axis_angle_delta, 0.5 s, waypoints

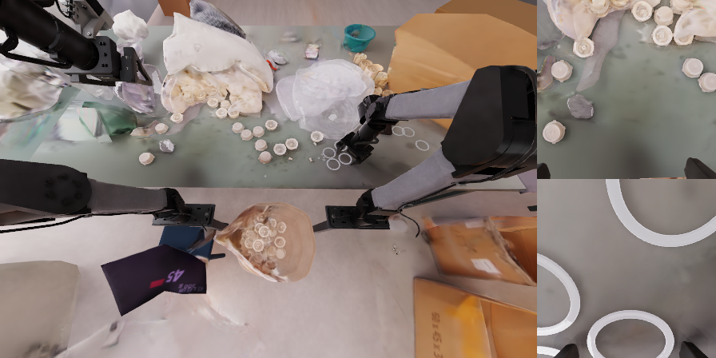R 250 -320 16, 0 0 -100, -77 -64 0, 69. L 276 356 320, 49 0 -87, 0 -100 0, 92. Camera -90 0 565, 39 1 -92, 2 -100 -1

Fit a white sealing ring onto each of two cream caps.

right position: -0.1 0.0 -0.4; rotation: -0.32 0.46 -0.83 0.4; gripper: 5.7
